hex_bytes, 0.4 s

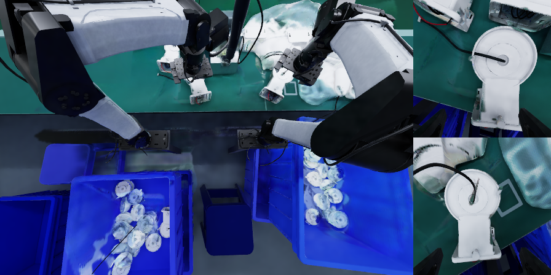R 320 457 321, 16 96 21, 85 -2 -53, 91. L -55 466 313, -15 97 17, 96 9 27, 86. Camera 961, 1 98 17, 100 -1 0

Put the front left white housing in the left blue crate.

7FE7F781C8048017E30D87E282E8637D87F487216D
